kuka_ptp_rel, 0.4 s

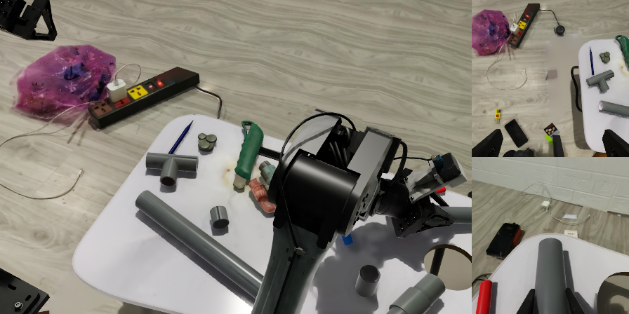R joints -2 124 61 22 50 33, 465 -379 24, 45 -78 -43, -86 -50 1, 27. L joints 13 76 98 -83 7 11, 276 273 307, 50 -1 -87, 0 -100 2, 95. Camera -207 -337 817, 59 31 -75, 47 -88 0

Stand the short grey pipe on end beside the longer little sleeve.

R: PTP_REL {A1 -0.57, A2 -8.50, A3 8.69, A4 -34.12, A5 -9.54, A6 13.68}
R: GRIP(0.0)
